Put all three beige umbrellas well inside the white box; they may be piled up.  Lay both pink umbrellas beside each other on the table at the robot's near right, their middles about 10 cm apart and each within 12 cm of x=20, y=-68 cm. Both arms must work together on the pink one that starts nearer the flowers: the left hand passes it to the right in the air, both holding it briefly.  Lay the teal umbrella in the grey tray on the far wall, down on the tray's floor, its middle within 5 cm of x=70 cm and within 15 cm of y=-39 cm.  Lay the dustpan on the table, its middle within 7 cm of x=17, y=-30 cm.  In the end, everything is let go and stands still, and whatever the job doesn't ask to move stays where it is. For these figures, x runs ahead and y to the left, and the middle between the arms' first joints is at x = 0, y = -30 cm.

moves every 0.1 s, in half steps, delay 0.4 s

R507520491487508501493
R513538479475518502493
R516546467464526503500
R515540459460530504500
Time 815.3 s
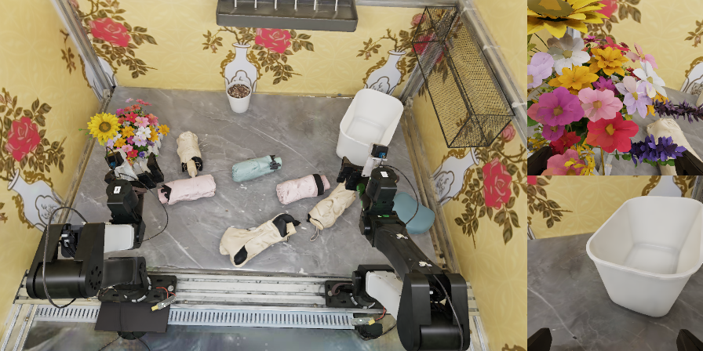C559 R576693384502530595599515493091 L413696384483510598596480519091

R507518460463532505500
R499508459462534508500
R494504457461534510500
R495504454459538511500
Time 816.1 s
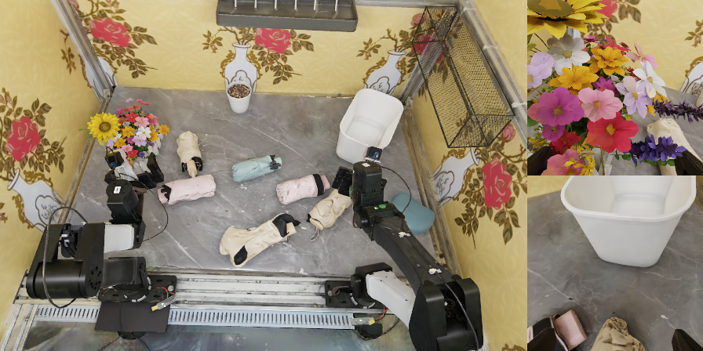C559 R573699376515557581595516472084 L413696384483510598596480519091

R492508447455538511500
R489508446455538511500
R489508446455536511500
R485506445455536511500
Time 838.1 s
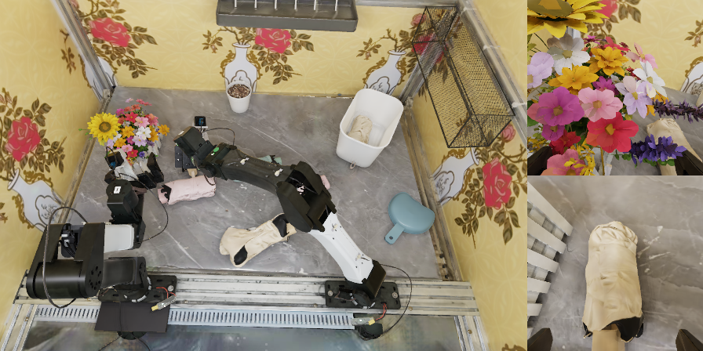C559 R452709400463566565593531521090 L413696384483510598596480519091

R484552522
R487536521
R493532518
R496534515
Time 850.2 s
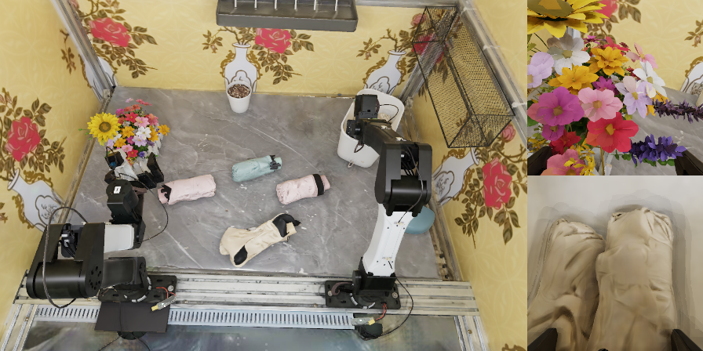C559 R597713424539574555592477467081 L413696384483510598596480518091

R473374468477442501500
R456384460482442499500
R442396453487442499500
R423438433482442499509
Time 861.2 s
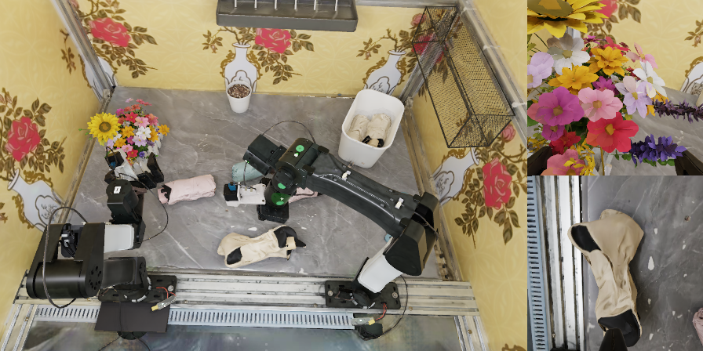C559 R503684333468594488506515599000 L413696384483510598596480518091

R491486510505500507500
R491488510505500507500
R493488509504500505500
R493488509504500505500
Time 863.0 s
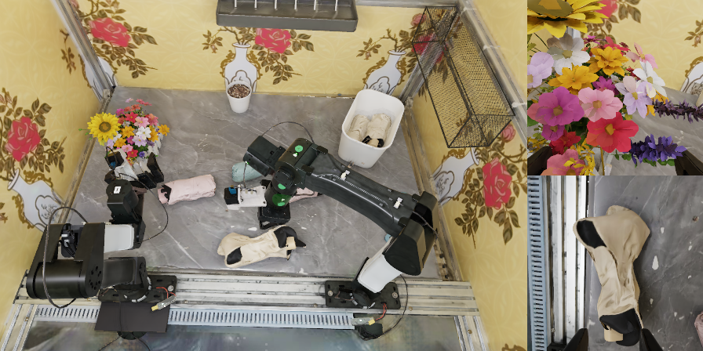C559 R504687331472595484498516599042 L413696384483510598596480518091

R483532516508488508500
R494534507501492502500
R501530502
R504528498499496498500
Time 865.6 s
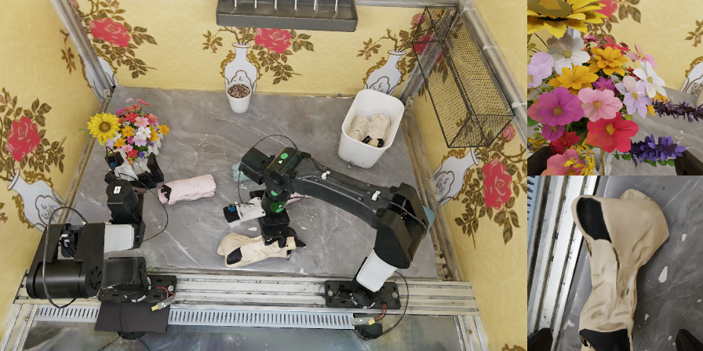C559 R504699331478595478476516596090 L413696384483510598596480518091

hold
R487512501494502507500
R474526505487506515500
R472548510486510513500
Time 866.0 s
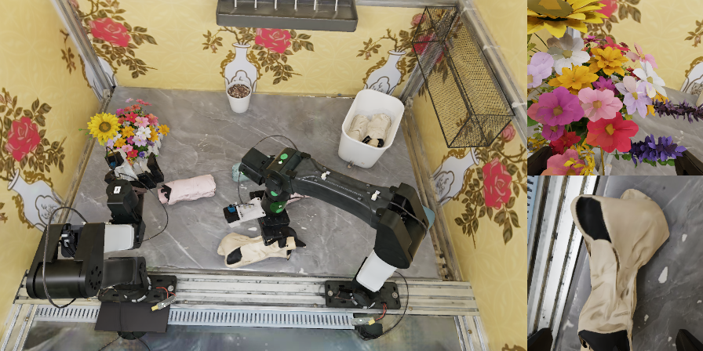C559 R504699331478595478476516596090 L413696384483510598596480518091

R475566522489512509500
R477572512494510507500
R477570501497508508500
R478542499499506507500
R477536497499506507500
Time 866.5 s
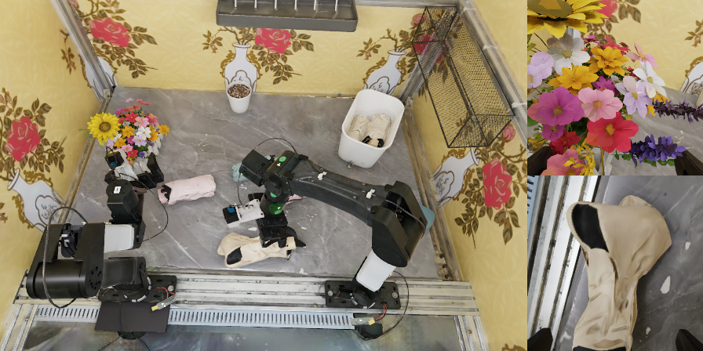C559 R502704331475593475476519595090 L413696384483510598596480518091

R478534494500504504500
R485540485
R486532489
R491524489496502500500
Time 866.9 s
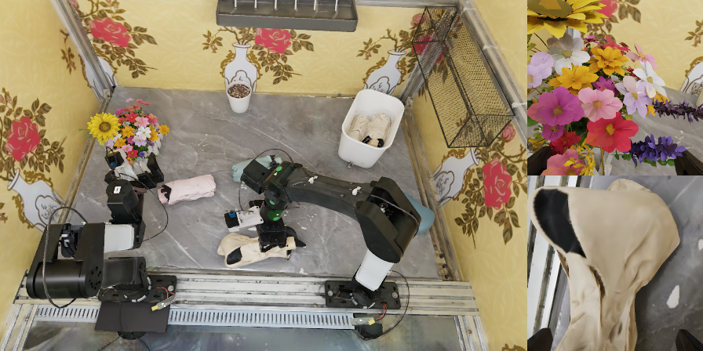C559 R502715332473593474479521596090 L413696384483510598596480518091

R494518492
R499518487494502496500
R502520484493502494500
R502520484493502494500
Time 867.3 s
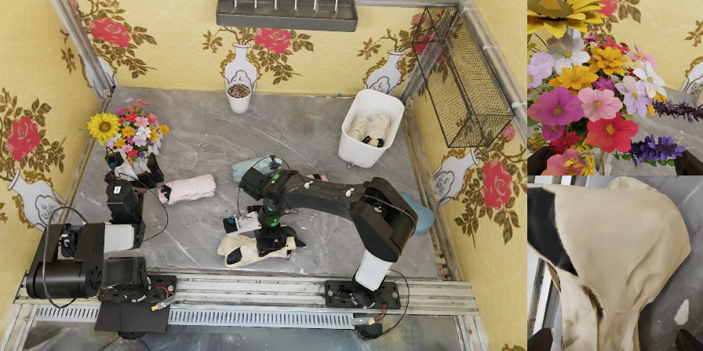C559 R501720330473593474479520596090 L413696384483510598596480518091

R504520483493502494500
R504518485494502496500
R500512489494502496460
R499508492495502498460
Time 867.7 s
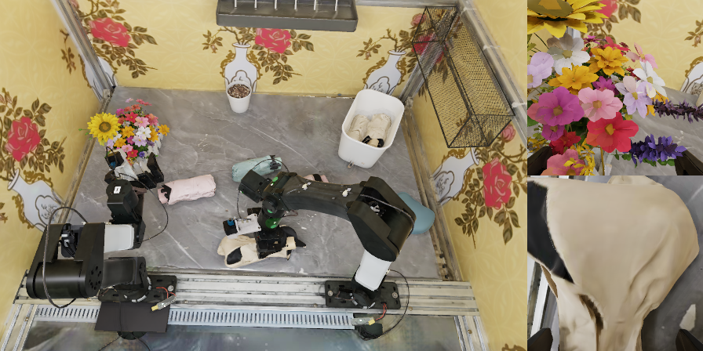C559 R501722329474593473479522595090 L413696384483510598596480518091

R496506495497502499460
R496506495497502499460
R496506495497502499460
R496506495497502499460
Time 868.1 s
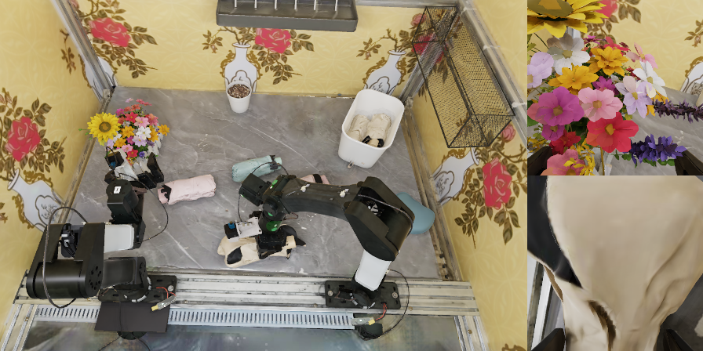C559 R502724328475593472480524595071 L413696384483510598596480518091

R496506495
R496504495
R498506494
R498506494
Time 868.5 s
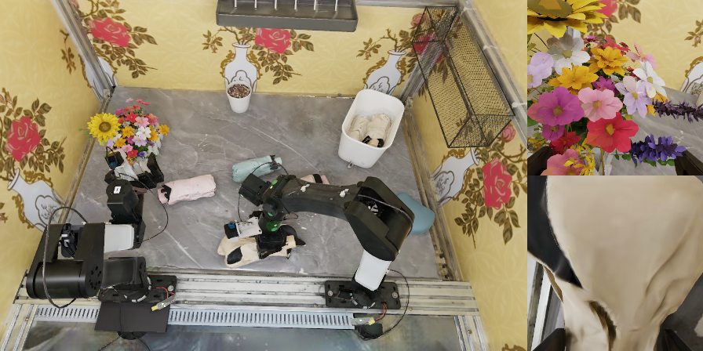C559 R502724328475593472480524595070 L413696384483510598596480518091

R498506494
R498506494
R498504494
R498504494
R498506494497500499514
R498504494497500499512
R498504494497500499511
R498502496
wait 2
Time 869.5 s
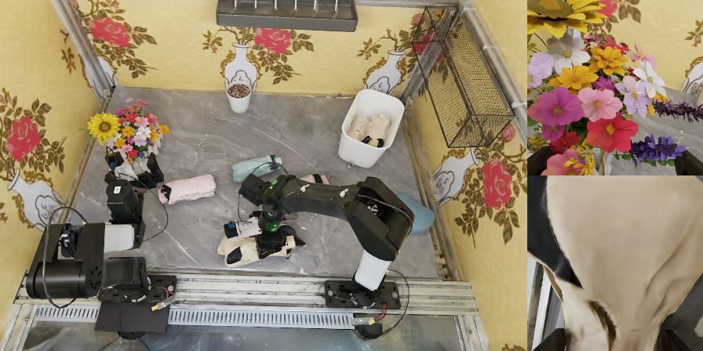C559 R502724328475593472480524595076 L413696384483510598596480518091

R498504501498500496500
R498508505500498496500
R498506505
R496500506
R495494509504498500460
R495492509504498500460
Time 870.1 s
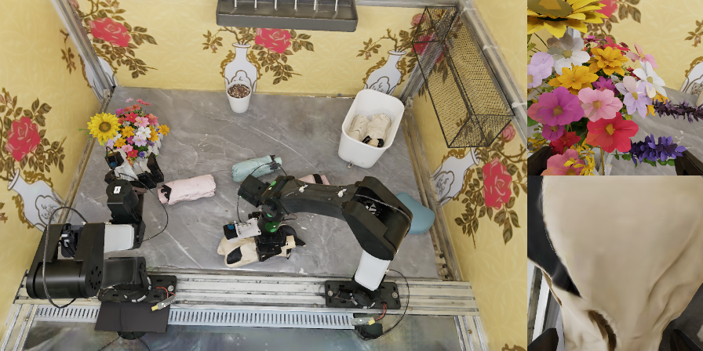C559 R502725327476593471480524595081 L413696384483510598596480518091

R495494509504498500460
R495494509504498500460
R495492509504498500460
R495494509
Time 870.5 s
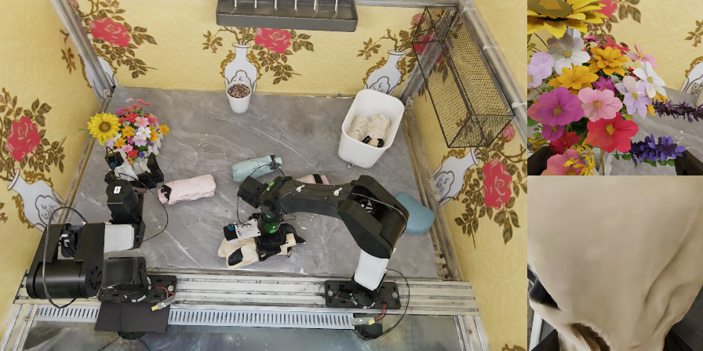C559 R502727327477593470480526595072 L413696384483510598596480518091

R494494507
R495492509
R495494509
R495494509
R495492509
R495492509
R495492509
R495494509
R495494509
R497494508
R496494506
R496494506
R497494508
R497494508
R497494508
R496492506
R497492508
R496494506
R497494503
R497494503
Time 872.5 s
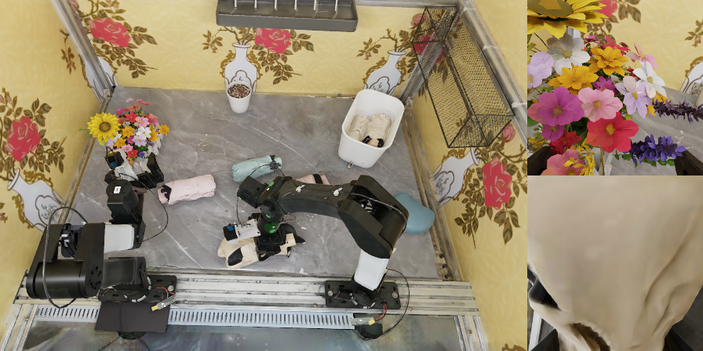C559 R502727327478593471480525595072 L413696384483510598596480518091

R497494503
R497494503
R497494503
R497494503
R498494501
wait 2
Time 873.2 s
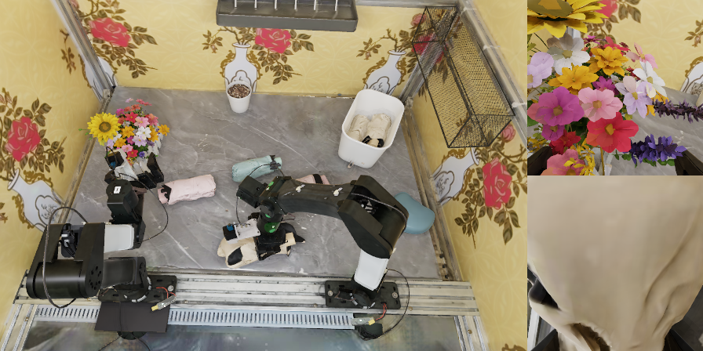C559 R502727328478593472480524595072 L413696384483510598596480518091

hold
R508482492497500497490
R516468487493500494490
R517450488494510492490
R517438493497518493490
R515410495501534493490
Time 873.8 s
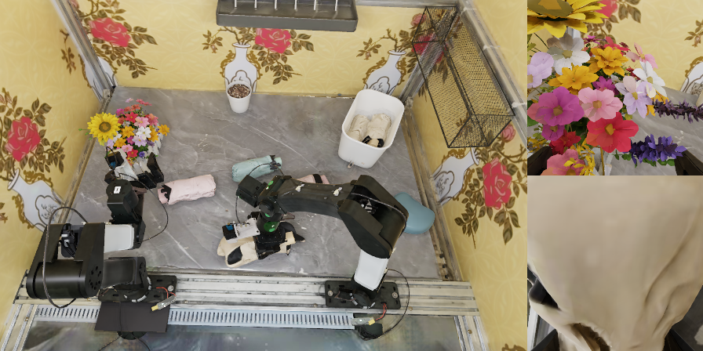C559 R502726328478594472480524595072 L413696384483510598596480518091

R514386496507546495490
R516370506509550500490
R519364514511550504490
R539382540511554504490
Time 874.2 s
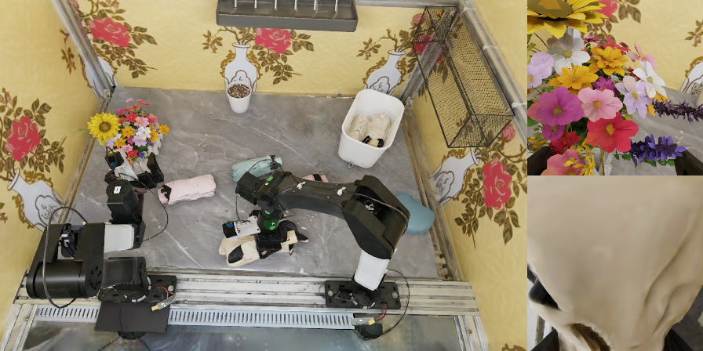C559 R503721327481594471484527595072 L413696384483510598596480518091

R553400562509556505490
R565428574508554503490
R566446576509550505490
R557456565509542505490
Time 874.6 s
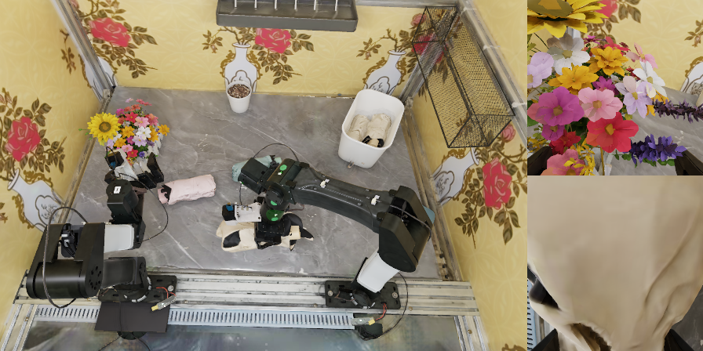C559 R503701329474595481503520598072 L413696384483510598596480518091

R554458564511540506490
R552456569512540508490
R550458570515538509490
R553458573515538509490
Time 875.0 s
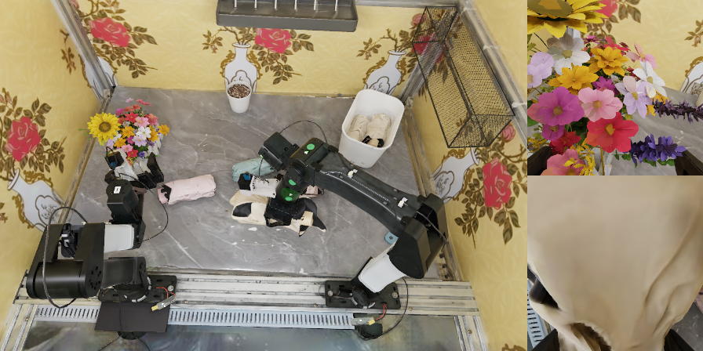C559 R512691340469595491528517594072 L413696384483510598596480518091

R555458572515538509490
R553458571514538507490
R553458573514540507490
R553460573514540507490
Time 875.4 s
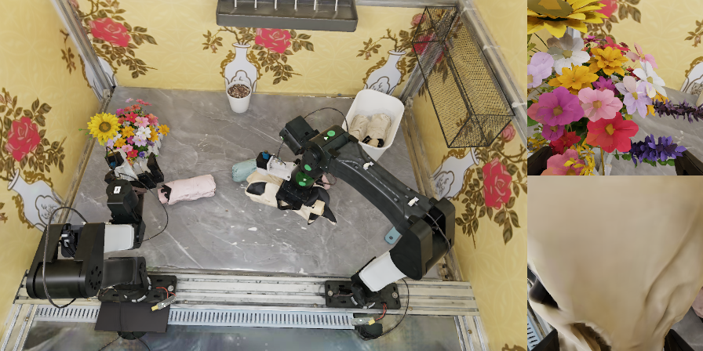C559 R520688350468595500545515588072 L413696384483510598596480518091

R553466573513540505490
R555472576513540505490
R556474578512540503490
R553474577513540505490
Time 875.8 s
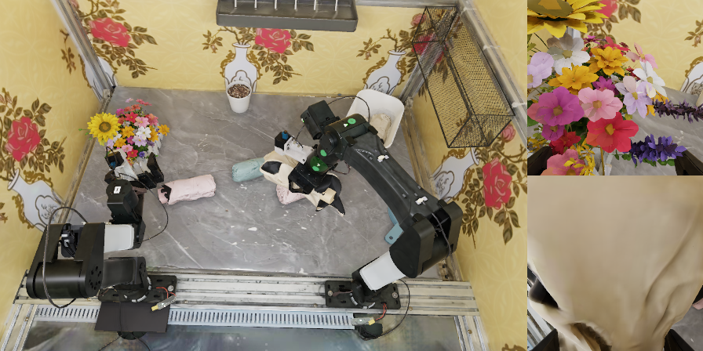C559 R529683360467594510561513578072 L413696384483510598596480518091

R555470581515540504490
R556468583518540505490
R555466585518540505490
R557466586519540505490
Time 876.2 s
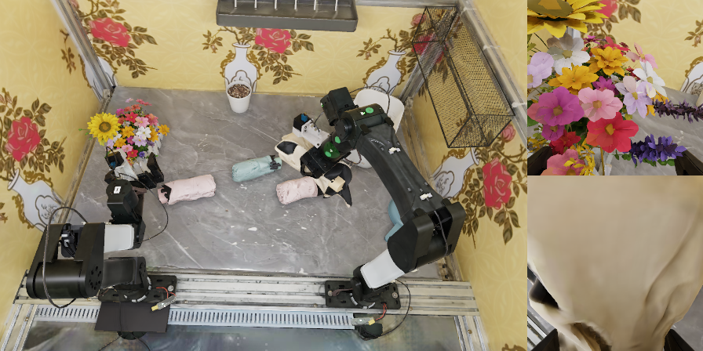C559 R538679370469593519574511566072 L413696384483510598596480518091

R559464590522542506490
R557464586522540506490
R561462589524542505490
R562458593526542504490
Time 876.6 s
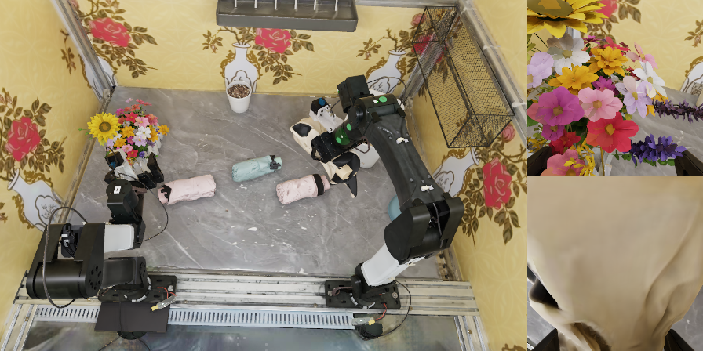C559 R547677380473592527585510551072 L413696384483510598596480518091

R559460590528540503490
R564458592528542505490
R566456591531542506490
R563454590530540504490
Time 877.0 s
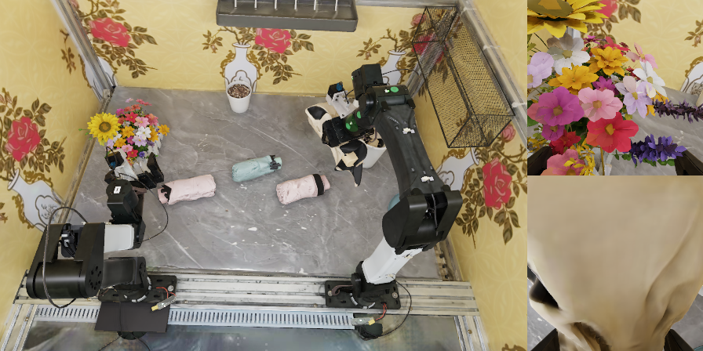C559 R555674390477591535593509536072 L413696384483510598596480518091

R566452591535542505490
R567450593535542505490
R565450589535540505490
R570446591537542504490
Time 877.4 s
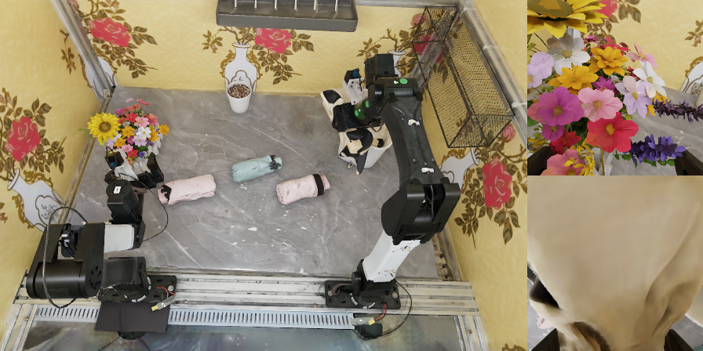C559 R564671400483588544598509519072 L413696384483510598596480518091

R575446592538544503490
R568448582537540504490
R574446584537542504490
R578444588537544504490
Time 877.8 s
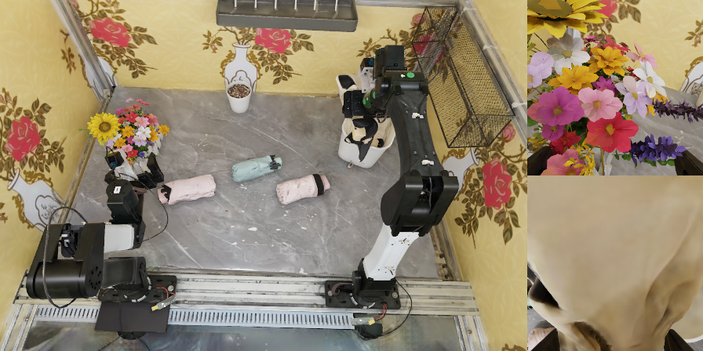C559 R572669410490584553599510503072 L413696384483510598596480518091

R572442584537542504490
R577450586537544506490
R579456586534546507490
R570456576531540506490
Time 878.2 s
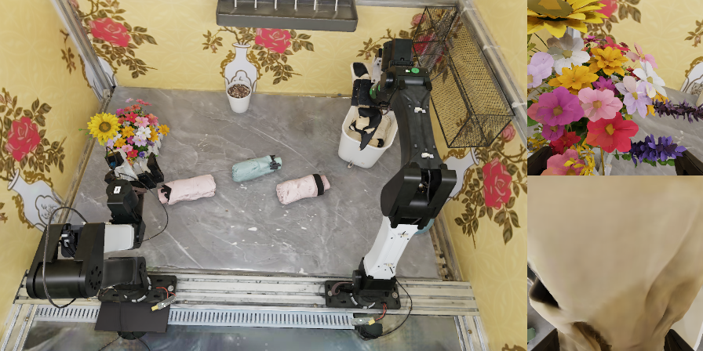C559 R579667418498580560599512487072 L413696384483510598596480518091

R569452583538530501490
R566450582542522497490
R568440597550516494490
R558438584545514493490
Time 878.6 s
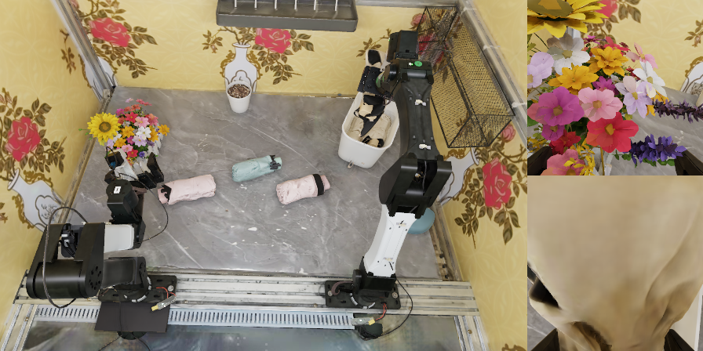C559 R588665429507575565595516472072 L413696384483510598596480518091

R543466553534512494490
R529498522523510497490
R522524506514508498490
R523496503516508497490
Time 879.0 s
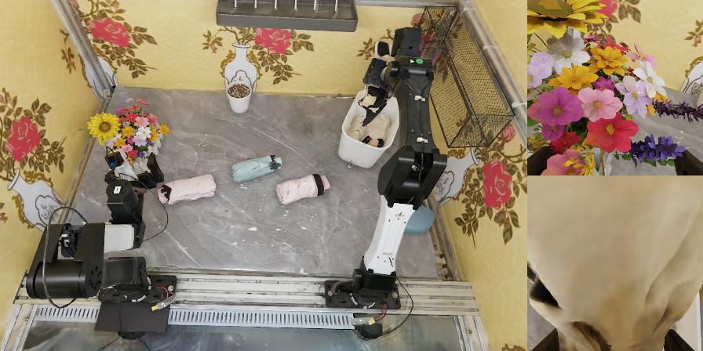C559 R594666438512570570592519466072 L413696384483510598596480518091

R520472502523508497490
R519462503524508496490
R515484494520508496490
R516472502521508498490
